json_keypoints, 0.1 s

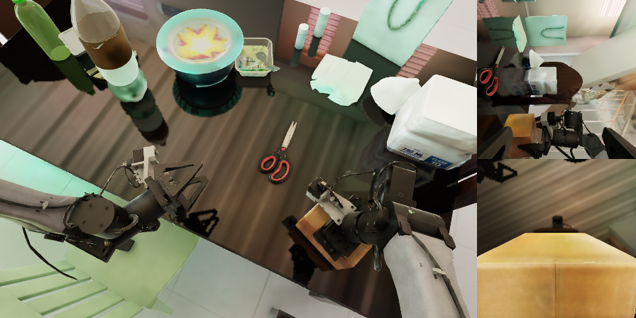R 244 -240 82, 11 24 -97, 91 -41 0, 83. L 198 54 197, 88 -48 2, -3 -1 100, 92. Camera 54 -98 712, 37 17 -92, 42 -91 0
{"right": {"points": [231.0, -268.4, 198.2, 197.4, -218.7, 82.1, 291.4, -261.6, 82.6]}, "left": {"points": [92.9, 112.4, 193.9, 196.1, 54.0, 252.8, 199.8, 54.9, 140.9]}}

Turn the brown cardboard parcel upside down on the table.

{"right": {"points": [219.5, -267.1, 190.3, 186.4, -221.4, 74.8, 271.5, -256.9, 73.2]}, "left": {"points": [93.6, 112.5, 193.7, 197.0, 54.6, 252.8, 200.5, 55.0, 140.9]}}
